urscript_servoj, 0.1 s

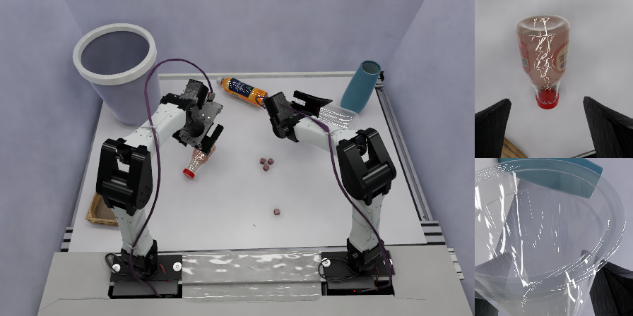R joints 30 114 80 -20 67 -52, 443 -247 171, 65 -69 -31, 39 -4 92, 78. L joints -21 108 86 -52 3 11, 359 166 106, 25 -15 -96, -53 -85 0, 80. Camera -171 49 956, 50 -1 -87, -2 -100 0
servoj([0.5176, 1.9853, 1.3937, -0.3496, 1.1655, -0.9077]) # right
rq_move(25) # right
servoj([-0.3683, 1.8789, 1.5057, -0.9126, 0.0556, 0.1871]) # left
rq_move(18) # left

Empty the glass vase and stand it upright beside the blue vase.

servoj([0.4534, 1.9394, 1.2860, -0.0004, 1.0614, -0.7186]) # right
rq_move(147) # right
rq_move(21) # left
